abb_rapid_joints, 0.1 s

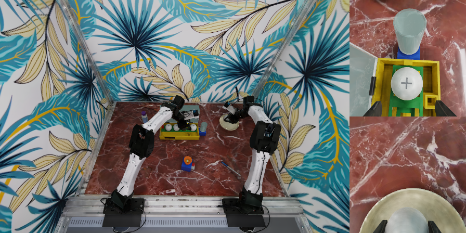R joints -12 135 115 -51 -30 -57, 538 -331 62, 36 44 -82, 77 -64 0, 44. L joints -29 138 127 -54 32 50, 445 -50 107, 4 -64 -77, -100 -6 0, 58. Camera -106 55 889, 62 -1 -78, 0 -100 1
T_ROB_R: MoveAbsJ [-11.8,135.3,115.4,-50.6,-30.3,-57.2], vmax, fine, tool0;
T_ROB_R: g_MoveTo 43.7;
T_ROB_L: MoveAbsJ [-29.1,138.2,127.1,-54.2,32.5,50.3], vmax, fine, tool0;
T_ROB_L: g_MoveTo 58.2;

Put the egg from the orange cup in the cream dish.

T_ROB_R: MoveAbsJ [-12.0,136.6,114.1,-47.7,-30.9,-56.7], vmax, fine, tool0;
T_ROB_R: g_MoveTo 40.4;
T_ROB_L: g_MoveTo 58.5;
